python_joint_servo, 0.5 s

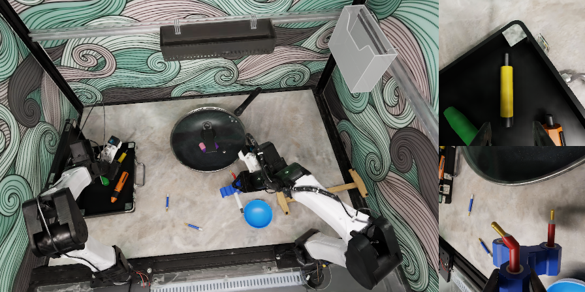R joints 28 69 45 -34 -26 26, 225 -103 142, 23 60 -77, 24 -80 -55, 24. L joints 14 95 52 -14 14 40, 389 360 70, 57 -10 -81, -45 -87 -20, 38. Camera -116 -31 968, 52 -2 -86, -9 -100 -3
right.servo_j([0.494, 1.207, 0.792, -0.601, -0.448, 0.454])
right.gripper.move(0.024)
left.servo_j([0.241, 1.655, 0.907, -0.247, 0.237, 0.703])
left.gripper.move(0.038)

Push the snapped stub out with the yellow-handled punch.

right.gripper.move(0.000)
left.servo_j([0.256, 1.671, 0.921, -0.261, 0.220, 0.733])
left.gripper.move(0.036)
